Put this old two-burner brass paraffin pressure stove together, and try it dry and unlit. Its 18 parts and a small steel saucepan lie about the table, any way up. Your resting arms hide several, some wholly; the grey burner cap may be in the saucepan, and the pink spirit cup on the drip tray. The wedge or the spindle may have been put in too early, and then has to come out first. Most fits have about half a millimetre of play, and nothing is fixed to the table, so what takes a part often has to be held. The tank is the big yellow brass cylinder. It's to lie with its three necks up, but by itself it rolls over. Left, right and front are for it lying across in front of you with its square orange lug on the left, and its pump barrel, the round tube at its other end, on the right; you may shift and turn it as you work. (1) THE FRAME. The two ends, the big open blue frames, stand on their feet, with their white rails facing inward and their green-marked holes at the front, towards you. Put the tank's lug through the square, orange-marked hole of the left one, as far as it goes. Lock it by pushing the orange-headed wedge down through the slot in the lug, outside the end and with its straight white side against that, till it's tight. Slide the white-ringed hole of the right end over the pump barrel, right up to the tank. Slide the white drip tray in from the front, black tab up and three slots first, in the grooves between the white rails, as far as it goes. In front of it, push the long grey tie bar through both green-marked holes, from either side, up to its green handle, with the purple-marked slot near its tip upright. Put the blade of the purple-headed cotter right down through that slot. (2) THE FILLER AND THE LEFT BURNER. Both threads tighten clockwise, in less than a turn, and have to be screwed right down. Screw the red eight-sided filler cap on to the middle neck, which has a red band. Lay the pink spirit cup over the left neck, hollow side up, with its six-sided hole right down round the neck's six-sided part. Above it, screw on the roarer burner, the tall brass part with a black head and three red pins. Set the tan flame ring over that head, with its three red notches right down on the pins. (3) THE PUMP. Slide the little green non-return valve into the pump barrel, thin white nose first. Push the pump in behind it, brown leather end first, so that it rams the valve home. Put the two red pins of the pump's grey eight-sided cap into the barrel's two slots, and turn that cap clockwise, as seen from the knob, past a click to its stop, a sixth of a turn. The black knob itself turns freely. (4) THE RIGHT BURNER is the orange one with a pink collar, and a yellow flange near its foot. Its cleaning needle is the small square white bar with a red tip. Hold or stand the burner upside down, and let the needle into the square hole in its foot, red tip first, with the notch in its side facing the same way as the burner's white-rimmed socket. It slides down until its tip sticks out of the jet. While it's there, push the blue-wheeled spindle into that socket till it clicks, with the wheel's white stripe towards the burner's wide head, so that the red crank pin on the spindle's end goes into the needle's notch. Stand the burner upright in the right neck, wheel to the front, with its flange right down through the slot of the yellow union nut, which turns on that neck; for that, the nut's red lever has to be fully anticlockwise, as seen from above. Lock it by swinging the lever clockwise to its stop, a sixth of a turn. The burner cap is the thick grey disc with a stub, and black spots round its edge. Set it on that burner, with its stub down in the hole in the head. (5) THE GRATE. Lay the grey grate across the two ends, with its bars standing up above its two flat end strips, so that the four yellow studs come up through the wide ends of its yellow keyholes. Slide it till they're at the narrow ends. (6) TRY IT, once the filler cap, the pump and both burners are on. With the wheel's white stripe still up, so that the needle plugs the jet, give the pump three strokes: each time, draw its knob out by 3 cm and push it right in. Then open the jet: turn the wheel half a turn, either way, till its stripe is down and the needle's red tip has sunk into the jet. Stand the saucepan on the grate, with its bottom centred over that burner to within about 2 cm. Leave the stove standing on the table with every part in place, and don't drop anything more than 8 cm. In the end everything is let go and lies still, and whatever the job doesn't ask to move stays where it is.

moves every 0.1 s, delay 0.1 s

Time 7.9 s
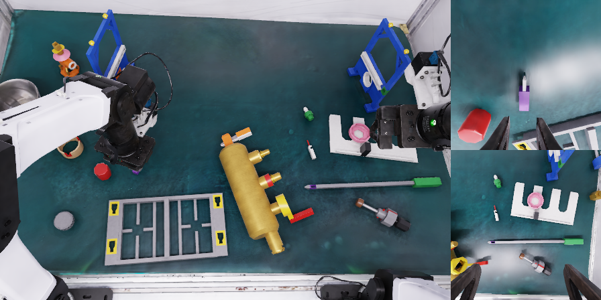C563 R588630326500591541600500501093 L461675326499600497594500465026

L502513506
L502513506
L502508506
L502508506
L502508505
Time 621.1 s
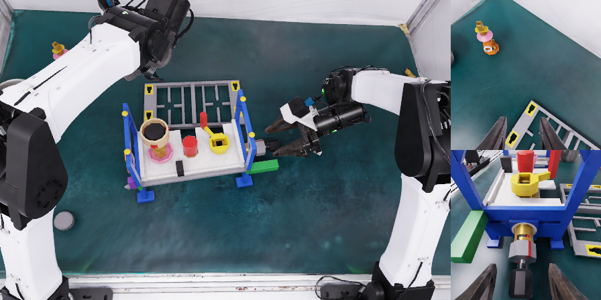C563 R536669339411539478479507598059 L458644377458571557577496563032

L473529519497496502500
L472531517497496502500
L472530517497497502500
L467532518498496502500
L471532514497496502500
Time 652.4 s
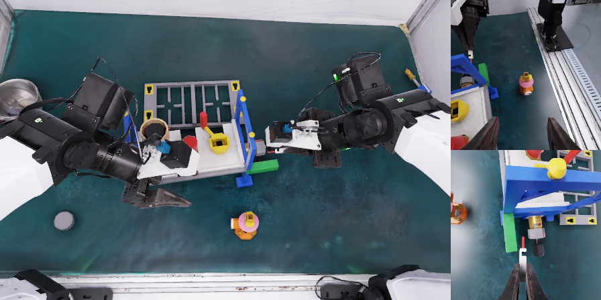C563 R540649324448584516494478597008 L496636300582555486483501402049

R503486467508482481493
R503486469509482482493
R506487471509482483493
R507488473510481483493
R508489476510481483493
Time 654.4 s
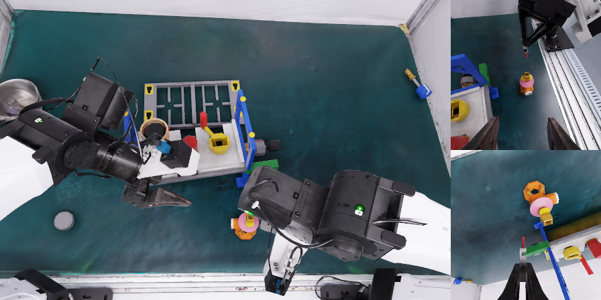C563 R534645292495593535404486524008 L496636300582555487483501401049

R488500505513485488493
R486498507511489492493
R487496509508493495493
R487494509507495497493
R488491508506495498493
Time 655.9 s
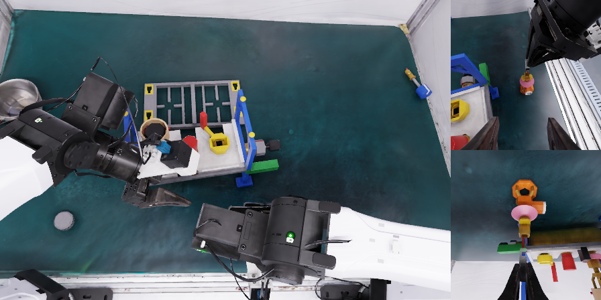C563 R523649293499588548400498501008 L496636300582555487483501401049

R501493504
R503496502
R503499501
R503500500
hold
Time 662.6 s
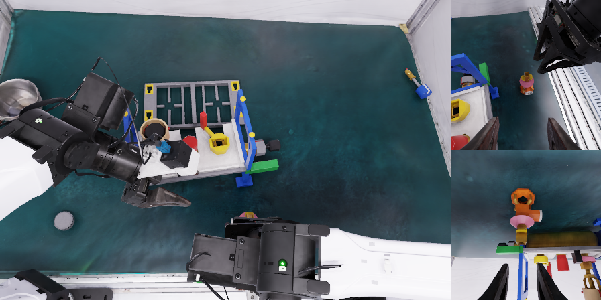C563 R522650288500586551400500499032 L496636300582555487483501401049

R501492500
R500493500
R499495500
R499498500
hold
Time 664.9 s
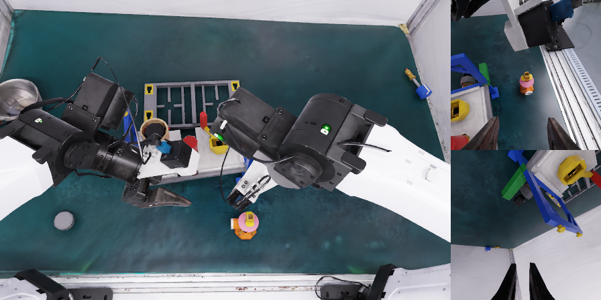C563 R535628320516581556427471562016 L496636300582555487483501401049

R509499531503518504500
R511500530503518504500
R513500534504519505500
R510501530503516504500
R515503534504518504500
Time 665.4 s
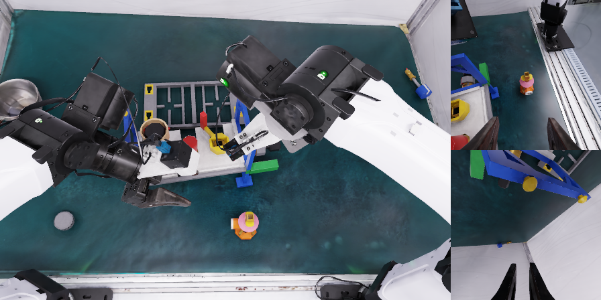C563 R539625334524580555448463577016 L496636300582555487483501401049

R515504536504519504500
R513503532504516504500
R517505535505518504500
R520506535505518504500
R517506533505517504500
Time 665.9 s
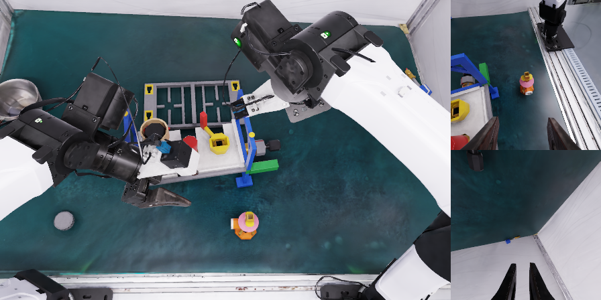C563 R545624345532578553467457584016 L496636300582555487483501401049

R521508535505518504500
R523510536505518504500
R521510534505517504500
R525511535505518504500
R526513536506518504500
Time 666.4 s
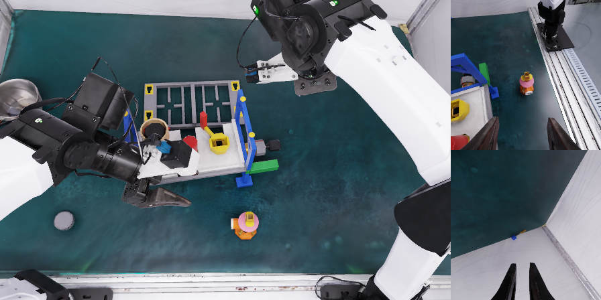C563 R554625357540577549488451586016 L496636300582555487483501401049

R526513534506517504500
R530515535506517503500
R530515535507518504500
R530515536508517504500
R532518535508518503500
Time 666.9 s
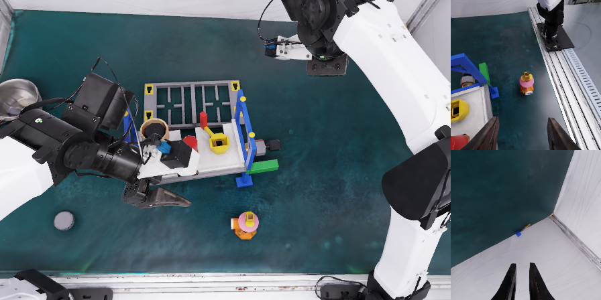C563 R566628368547576544509446584016 L496636300582555487483501401049

R533519534508518503500
R535520534508518503500
R525517526506513503500
R526518524506512502500
R529519525507513502500
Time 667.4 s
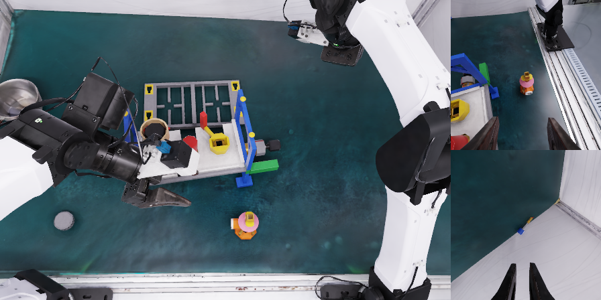C563 R579633378554575538527442577016 L496636300582555487483501401049

R534522529508515502500
R529520525507513502500
R532522523506513501500
R533522522507513501500
R536525524508515502500
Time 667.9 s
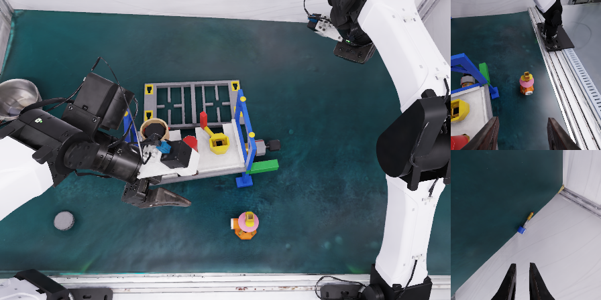C563 R590638384558574534539438569016 L496636300582555487483501401049

R529523521506512501500
R533525519506513501500
R534526518506513501500
R539528518507514501500
R531525517506511501500
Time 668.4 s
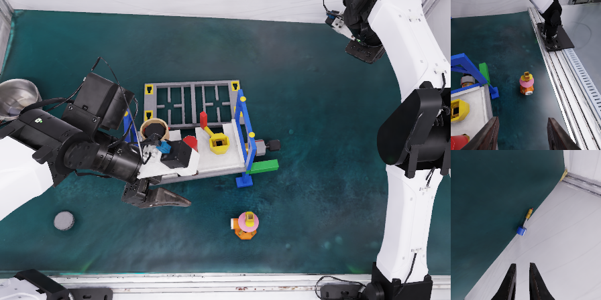C563 R601645389562573528549436559016 L496636300582555487483501401049

R534528514506512500500
R535528514507512500500
R539531515508513500500
R531528514506511500500
R534531512506511500500
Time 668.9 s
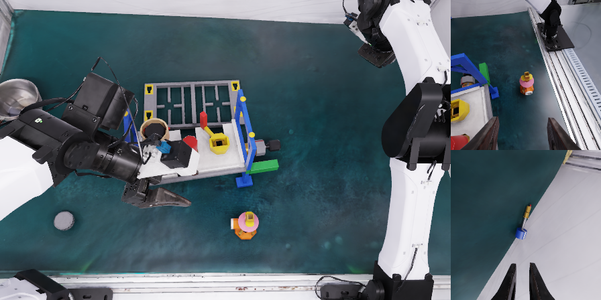C563 R614653391565573522558434548016 L496636300582555487483501401049

R535531511506512500500
R537533509506512500500
R531531508505510499500
R529531506505510499500
R525526506505508499500
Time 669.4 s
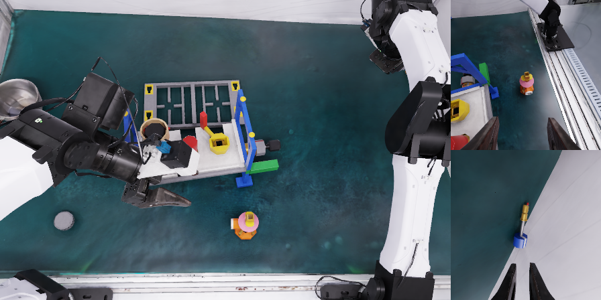C563 R625661393567572517563432538016 L496636300582555487483501401049

R524526505504508499500
R521526505504507499500
R518524505503506499500
R517520504503505499500
R516518504503505499500
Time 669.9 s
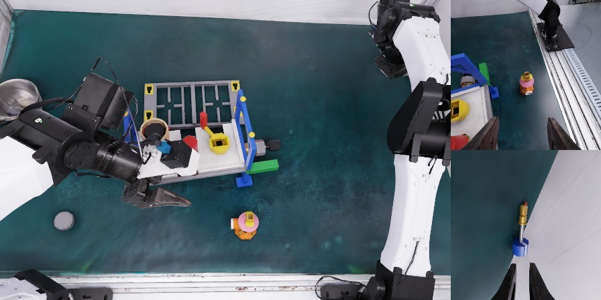C563 R631666393568572514565431532016 L496636300582555487483501401049

R515518504503504500500
R515518504503504499500
R515519504503504500500
R513519504502504500500
R510519503502503500500
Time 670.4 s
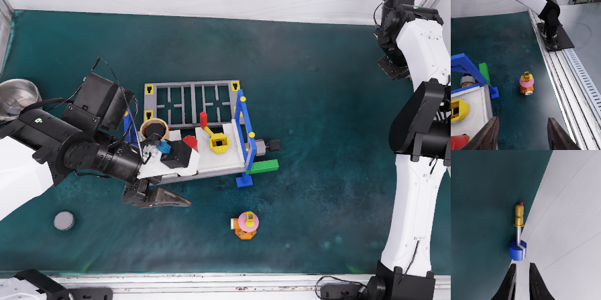C563 R634668393569571513566431529016 L496636300582555487483501401049

R508517503
R507515501
R506513502
R506512501
R506511501
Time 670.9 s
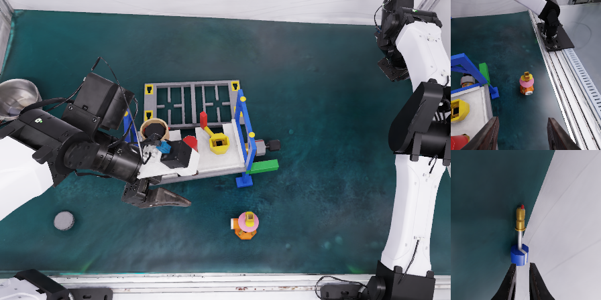C563 R635670394569571513566430527016 L496636300582555487483501401049

R505510500
R502508500
R500506500
R499504500
R499502500
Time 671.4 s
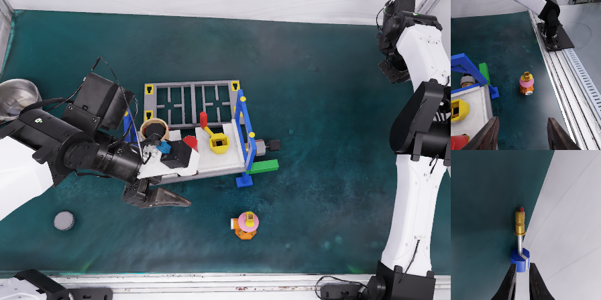C563 R637672394569571513567430525016 L496636300582555487483501401049

hold
R499498500
R500498500
R500498500
R500498500
R500498500
R500498500
R500498500
R500498500
R504501500502497500500
R506504500504495501500
R507504501505493502500
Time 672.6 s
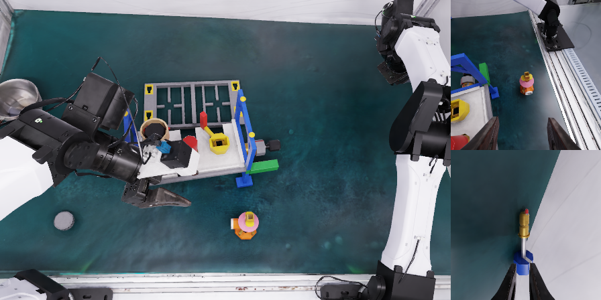C563 R636676393569571512567431527016 L496636300582555487483501401049

R507487509509494502500
R507477515513494502500
R506481513512493502500
R504486511510492502500
R505485512511492502500
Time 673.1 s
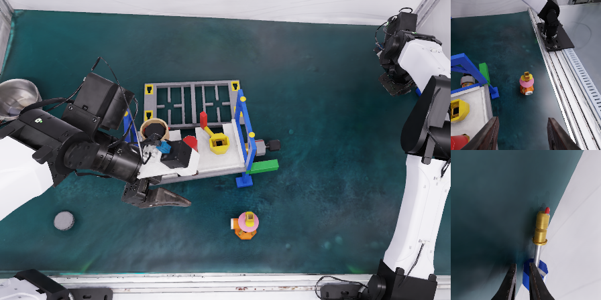C563 R639681391567572516567432530016 L496636300582556487483501401049

R504483512510493502500
R502484511509495502500
R499483510507496502500
R498484508506497502500
R498484506505497501500
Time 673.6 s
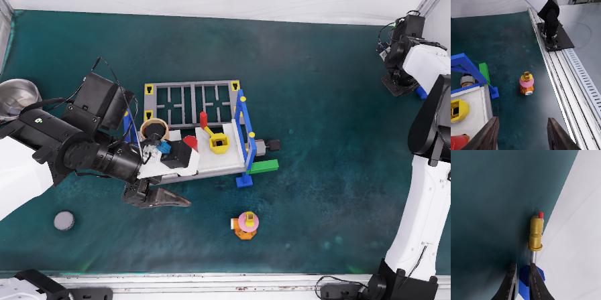C563 R641681393565572522566431529016 L496636300582556487483501401049

R498484506505497501500
R498484505505498501500
R500485505504499500500
R500491503
hold
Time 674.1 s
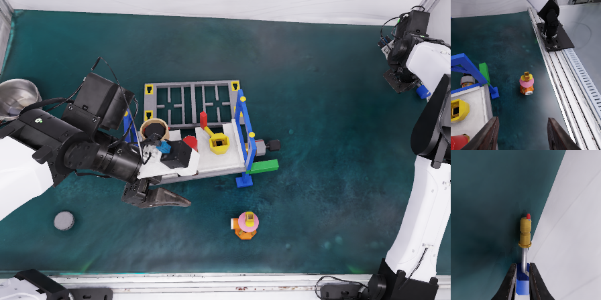C563 R640677394564572527566431528016 L496636300582556487483501401049

R500503499
R500503499
R500503499
R500503499
R500503499
R500503499
R500503499
R500503499
R500503499
R504506500
R506509500499499501500
R508511501
R508513502
R507515504
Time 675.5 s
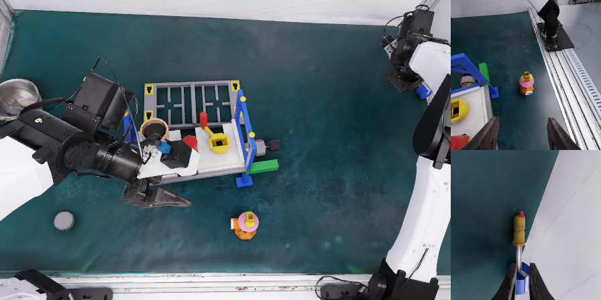C563 R642676394564572527566430528016 L496636300582556487483501401049

R505517506
R503518506
R503516506
R503512506
R503510506
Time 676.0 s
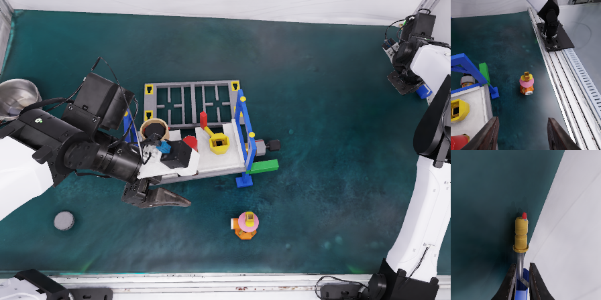C563 R644679394564572527567431528016 L496636300582556487483501401049

R502509506
R501509506
R500509505
R500509505
R500508503
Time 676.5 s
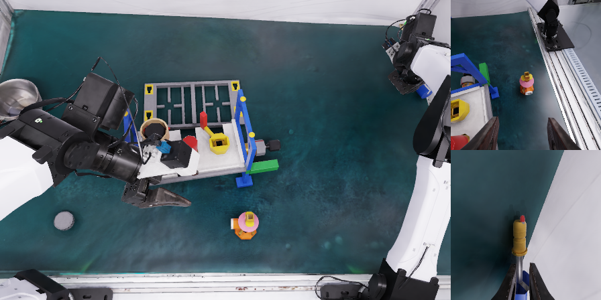C563 R644680395564572527566431528016 L496636300582556487483501401049

R500505502
R501502502500499500492
R500501501499500500492
R500501500
R499501498
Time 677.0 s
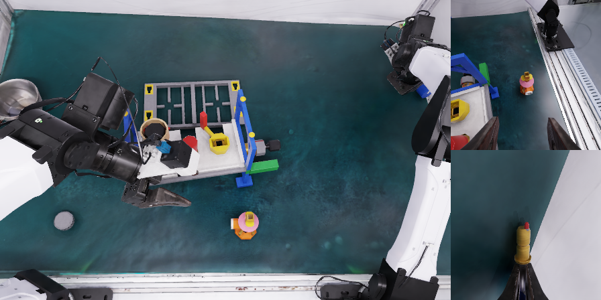C563 R645681396563572528566431528008 L496636300582556487483501401049

R499501496
R499501496
R499502496499500500492
R499501496499500500492
R499501496499500500493
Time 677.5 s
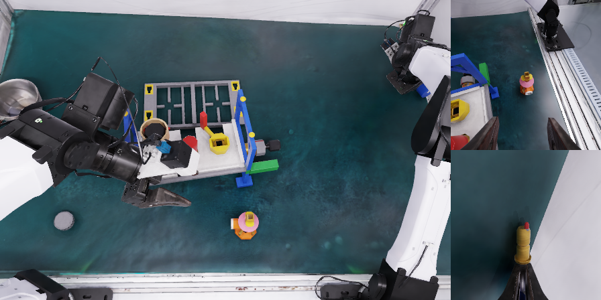C563 R645681396563572529566431528007 L496636300582556487483501401049

R499501496
R499502496
R499502497
R498502497
R498502497
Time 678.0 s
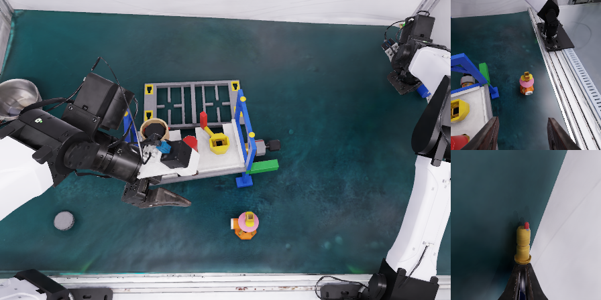C563 R645681396564571529566430527007 L496636300582556487483501401049

R498502497
R499502498
R499501499
hold
R495490498
R492480496
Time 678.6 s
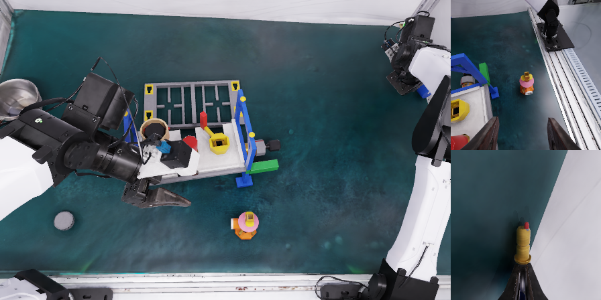C563 R645681396564571528566430528007 L496636300582556487483501401049

R489470494
R488461496
R490462502504500499493
R494464509507500498493
R498467512509501497493
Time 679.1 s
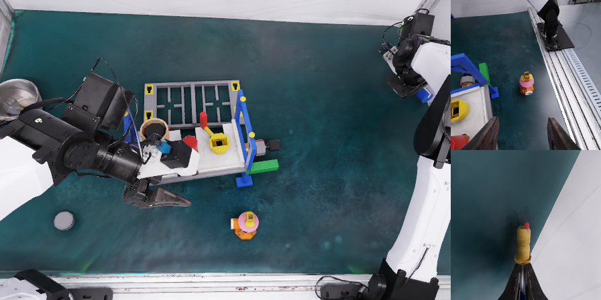C563 R641679390561576522568436535007 L496636300582556487483501401049

R501470514510501497493
R502469515510501497493
R502469516511501496493
R502470516511501496493
R502473515510501497493
